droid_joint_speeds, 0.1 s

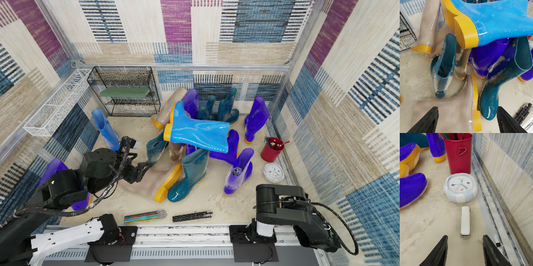R joints -103 77 29 -53 -64 -101, 116 -475 88, 89 -12 -45, -14 -99 -1, 44. L joints -52 47 67 -54 -18 -12, 194 143 320, 72 -44 -54, -52 -86 1, 70. Camera -133 -68 868, 64 -1 -77, -1 -100 1

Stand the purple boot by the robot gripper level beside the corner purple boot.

[0.00, 0.00, 0.00, 0.00, 0.00, 0.00, 0.51, -0.67, 0.30, 0.04, 0.21, -0.42, -0.24, 0.25]
